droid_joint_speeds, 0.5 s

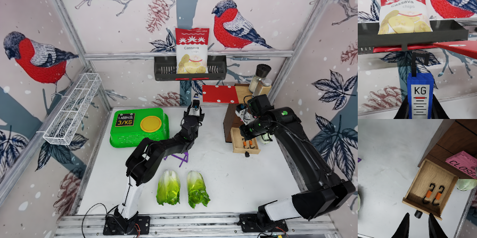R joints 15 83 95 -76 4 -9, 316 -238 267, 43 3 -90, 36 -92 14, 26. L joints -41 122 82 52 -32 10, 509 -21 272, 98 -14 17, -13 -99 -7, 25. Camera -130 67 884, 66 0 -75, -2 -100 -1

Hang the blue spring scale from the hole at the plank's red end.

[0.00, 0.00, 0.00, 0.00, 0.00, 0.00, 0.71, -0.04, 0.06, 0.17, -0.07, -0.06, 0.00, 1.00]
